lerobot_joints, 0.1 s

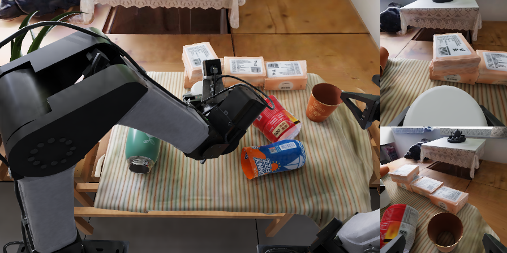R joints -50 85 45 -21 -72 -60, 311 -343 163, 83 50 -26, 52 -86 -1, 92. L joints -55 110 52 17 -59 -36, 359 -23 89, 93 17 -33, 17 -99 -2, 72. Camera -82 -7 562, 59 3 -81, 3 -100 -2
{"right_j1.pos": -49.9, "right_j2.pos": 85.2, "right_j3.pos": 45.5, "right_j4.pos": -21.1, "right_j5.pos": -72.1, "right_j6.pos": -59.8, "right_grip.pos": 100, "left_j1.pos": -55.1, "left_j2.pos": 110.0, "left_j3.pos": 52.2, "left_j4.pos": 17.4, "left_j5.pos": -59.0, "left_j6.pos": -35.6, "left_grip.pos": 79}

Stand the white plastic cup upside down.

{"right_j1.pos": -49.9, "right_j2.pos": 85.2, "right_j3.pos": 45.5, "right_j4.pos": -21.1, "right_j5.pos": -72.1, "right_j6.pos": -59.8, "right_grip.pos": 99, "left_j1.pos": -55.2, "left_j2.pos": 111.6, "left_j3.pos": 51.8, "left_j4.pos": 22.3, "left_j5.pos": -62.7, "left_j6.pos": -34.8, "left_grip.pos": 75}
